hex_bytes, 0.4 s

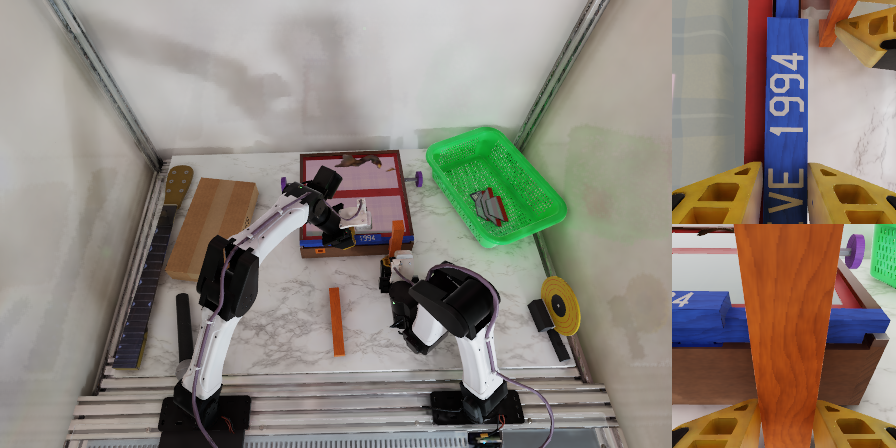R 145 941 465, -4 23 97, 100 -1 5, 25. L 30 897 508, 56 83 1, 4 -2 -100, 20. Camera 986, -1 85 52, 100 1 0

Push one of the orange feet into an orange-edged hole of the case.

801805817800800800D91800800800800800800DD9
